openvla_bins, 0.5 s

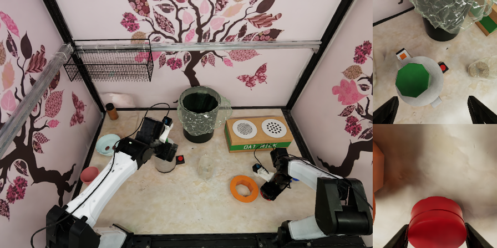R 378 305 893, 1 66 76, 78 -48 41, 67. L -89 87 808, 24 4 97, 90 37 -24, 91. Camera 905, -1 -65 -76

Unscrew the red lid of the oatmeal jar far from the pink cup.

128 128 128 128 128 128 72 108 124 135 110 130 135 255
